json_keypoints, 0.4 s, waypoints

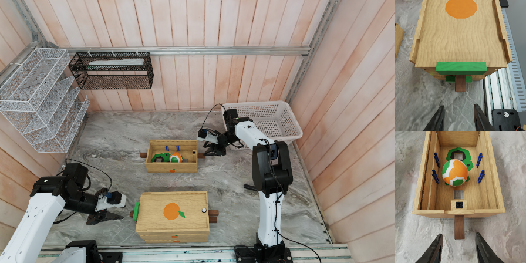R 416 -113 96, 3 70 -71, 100 -3 1, 41. L 125 189 166, 0 -71 -71, -100 0 0, 33. Camera -119 -62 882, 63 -1 -77, -2 -100 0
{"right": {"points": [412.2, -197.4, 181.7, 385.3, -112.4, 95.7, 446.3, -114.2, 96.6]}, "left": {"points": [125.3, 273.5, 250.9, 98.3, 188.9, 166.0, 151.5, 188.8, 165.7]}}

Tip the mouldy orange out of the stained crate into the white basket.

{"right": {"points": [415.3, -194.3, 166.6, 386.8, -108.5, 81.8, 448.7, -110.3, 81.8]}, "left": {"points": [125.0, 273.3, 251.0, 97.6, 188.7, 165.9, 152.0, 188.7, 165.8]}}
